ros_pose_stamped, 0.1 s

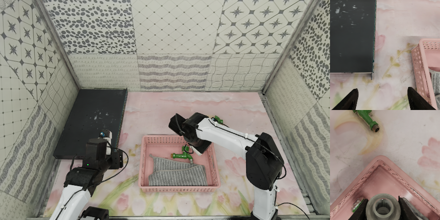R 317 -113 110, 30 -39 -87, -75 -66 3, 42. L 249 274 147, 68 -7 -73, -1 -100 8, 70. Camera -117 65 886, 63 -1 -78, -1 -100 1
right_pose: {position: {x: 0.3166, y: -0.1126, z: 0.1105}, orientation: {x: 0.882, y: -0.396, z: 0.225, w: 0.121}}
right_gripper: {position: 0.0418}
left_pose: {position: {x: 0.2493, y: 0.2740, z: 0.1470}, orientation: {x: 0.929, y: 0.008, z: 0.367, w: 0.040}}
left_gripper: {position: 0.0697}

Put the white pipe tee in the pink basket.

right_pose: {position: {x: 0.3183, y: -0.1139, z: 0.0778}, orientation: {x: 0.872, y: -0.406, z: 0.243, w: 0.125}}
right_gripper: {position: 0.0000}
left_pose: {position: {x: 0.2493, y: 0.2741, z: 0.1469}, orientation: {x: 0.929, y: 0.008, z: 0.367, w: 0.039}}
left_gripper: {position: 0.0705}
